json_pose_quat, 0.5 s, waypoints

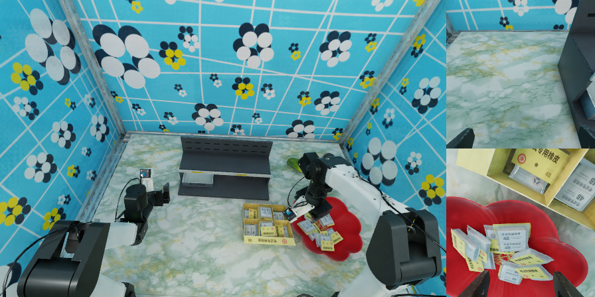R 291 -265 97, -9 -9 -99, 88 47 -12, 57. L 388 304 82, 92 2 -40, 3 -100 1, 93. Camera -51 45 797, 67 0 -74, 3 -100 3
{"right": {"position": [0.291, -0.265, 0.097], "rotation": [0.015, -0.512, -0.857, 0.059], "gripper": 0.057}, "left": {"position": [0.388, 0.304, 0.082], "rotation": [0.003, -0.837, -0.014, -0.547], "gripper": 0.093}}

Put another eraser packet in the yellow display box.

{"right": {"position": [0.287, -0.273, 0.092], "rotation": [0.022, -0.503, -0.860, 0.081], "gripper": 0.058}, "left": {"rotation": [0.002, -0.837, -0.013, -0.547]}}
